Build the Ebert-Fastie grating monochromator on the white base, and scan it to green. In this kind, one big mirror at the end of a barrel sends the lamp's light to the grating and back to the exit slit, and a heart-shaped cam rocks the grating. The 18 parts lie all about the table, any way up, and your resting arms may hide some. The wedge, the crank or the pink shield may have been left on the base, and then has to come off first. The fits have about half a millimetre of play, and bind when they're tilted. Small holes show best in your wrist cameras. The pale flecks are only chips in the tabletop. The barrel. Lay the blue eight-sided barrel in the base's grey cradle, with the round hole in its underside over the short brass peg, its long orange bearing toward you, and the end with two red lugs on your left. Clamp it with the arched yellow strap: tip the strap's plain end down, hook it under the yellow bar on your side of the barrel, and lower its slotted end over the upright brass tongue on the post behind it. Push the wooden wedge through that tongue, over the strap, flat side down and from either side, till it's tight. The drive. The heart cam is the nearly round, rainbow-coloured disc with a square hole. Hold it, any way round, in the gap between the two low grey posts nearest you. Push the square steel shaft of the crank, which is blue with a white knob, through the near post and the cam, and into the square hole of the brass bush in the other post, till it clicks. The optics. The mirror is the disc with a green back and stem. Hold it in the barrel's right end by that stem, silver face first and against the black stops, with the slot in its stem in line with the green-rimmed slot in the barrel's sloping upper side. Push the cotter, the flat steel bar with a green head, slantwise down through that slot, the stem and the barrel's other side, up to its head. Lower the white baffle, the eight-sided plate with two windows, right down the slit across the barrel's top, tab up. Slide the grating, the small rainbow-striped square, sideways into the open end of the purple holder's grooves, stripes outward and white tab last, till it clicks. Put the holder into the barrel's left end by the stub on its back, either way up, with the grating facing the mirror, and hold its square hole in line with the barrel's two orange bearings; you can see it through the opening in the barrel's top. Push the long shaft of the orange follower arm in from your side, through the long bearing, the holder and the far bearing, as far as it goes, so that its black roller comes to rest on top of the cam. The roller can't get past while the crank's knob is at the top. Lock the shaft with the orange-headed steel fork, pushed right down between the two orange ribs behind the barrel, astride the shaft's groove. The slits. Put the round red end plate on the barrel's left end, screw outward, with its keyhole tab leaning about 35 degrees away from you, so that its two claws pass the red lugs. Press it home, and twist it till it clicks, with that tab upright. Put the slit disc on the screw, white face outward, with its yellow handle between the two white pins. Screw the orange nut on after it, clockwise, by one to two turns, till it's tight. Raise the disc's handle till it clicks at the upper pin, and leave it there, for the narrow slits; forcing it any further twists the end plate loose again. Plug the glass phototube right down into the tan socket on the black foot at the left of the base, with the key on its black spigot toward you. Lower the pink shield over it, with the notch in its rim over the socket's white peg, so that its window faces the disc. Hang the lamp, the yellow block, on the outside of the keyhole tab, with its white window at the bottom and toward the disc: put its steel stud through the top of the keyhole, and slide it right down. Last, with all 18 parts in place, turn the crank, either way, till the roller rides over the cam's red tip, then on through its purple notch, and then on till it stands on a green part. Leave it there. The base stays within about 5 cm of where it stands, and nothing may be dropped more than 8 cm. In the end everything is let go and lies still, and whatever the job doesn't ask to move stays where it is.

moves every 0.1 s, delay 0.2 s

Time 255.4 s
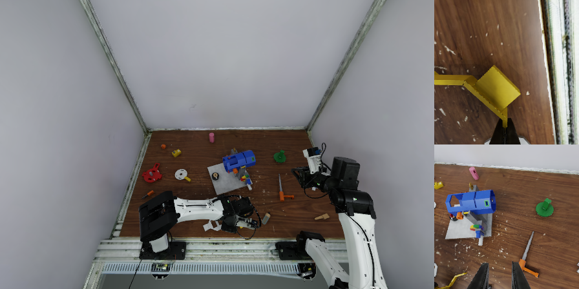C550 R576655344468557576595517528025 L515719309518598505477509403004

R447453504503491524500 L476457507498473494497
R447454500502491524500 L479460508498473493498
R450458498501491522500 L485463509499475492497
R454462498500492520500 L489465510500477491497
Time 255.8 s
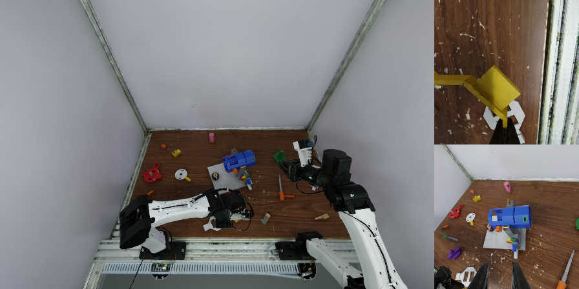C550 R559644344447547571584536540025 L508706310522597508500508400004

R461467500500494517500 L493468510501480491497
R467478510501498512500 L497463513502480488497
R472486520502501508500 L501457517503479485498
R483489521503503505500 L505450521504479481497
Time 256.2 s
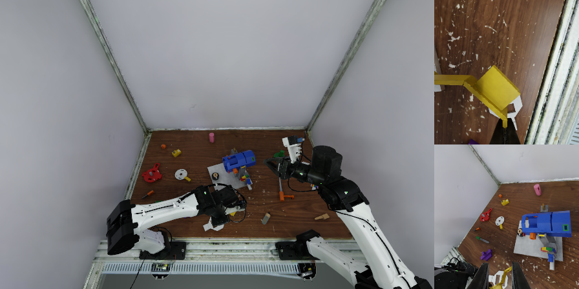C550 R544637342431538562571552547025 L505699312527596511520506402004

R493491517504504503500 L507446524505479479497
R499490511504504501500 L510445525506481478498
R501489505505503501500 L513444526508482477497
R501491504504503501500 L513454522507487481497
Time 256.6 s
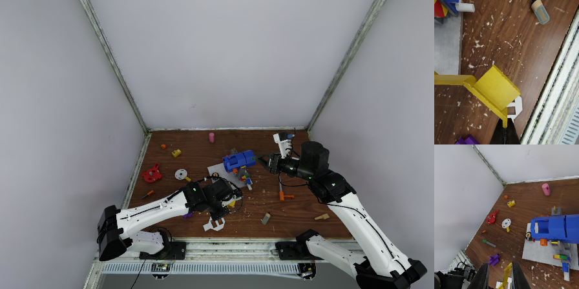C550 R538638347429537560569556546025 L505688317538590519539503408004

R500491504504502501500 L514452523508488481497
R500491503504502500500 L515448525509488479498
R500492503504502500500 L514450523509489480497
R500492503504502500500 L515445525510489478498
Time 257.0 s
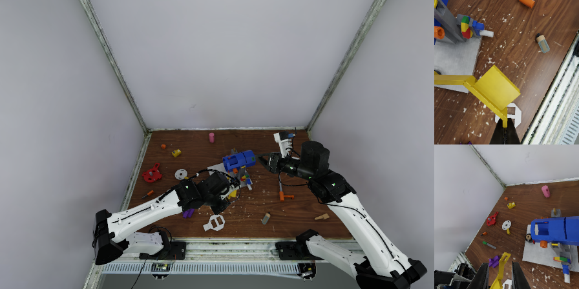C550 R538637347429536561569557546025 L508679321548584527549500413004

R501492503504502500500 L516441527511490477497
R501492503504502500500 L516443526510490478498
R500492503504502500500 L517440527512491477497
R500492503504502500500 L517438527512491477498
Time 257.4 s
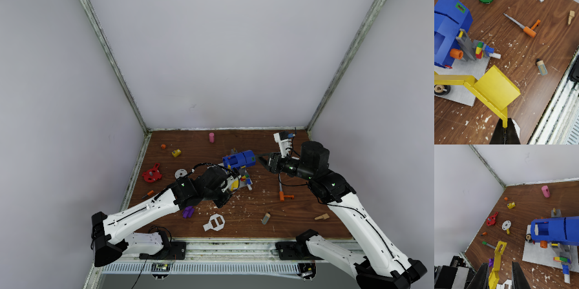C550 R537637347430536561569556546025 L512670327557574535556496417004

R500492503504502500500 L516441527512492478498
R501492503504502500500 L518439530513492477497
R501492503504501500500 L520442531514492477497
R501492503504501500500 L517450526512493480497
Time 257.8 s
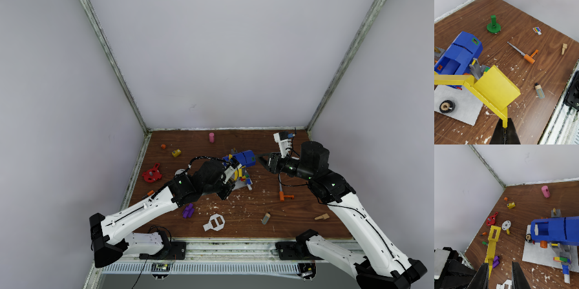C550 R537637347430536561569556546025 L516660333565562544560493420004

R501492503504502500500 L518456526511494481498
R501492503504502500500 L518459526511495482498
R501492503504502500500 L518462527511495483497
R501492503504502500500 L513467520509496486497
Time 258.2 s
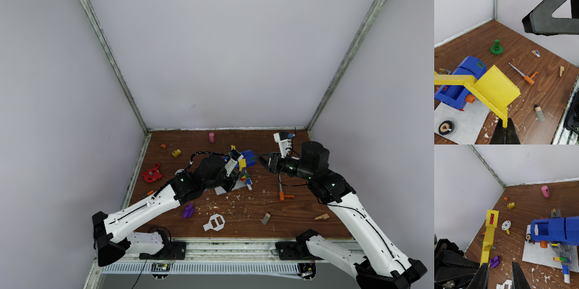C550 R537637347430536561569556546025 L521653340570550550562491422004

R501492503504502500500 L510473515508497488498
R501492503504502500500 L508478513507497489498
R501492503504501500500 L508483513506497490498
R501492503504501500500 L508489512505497492497
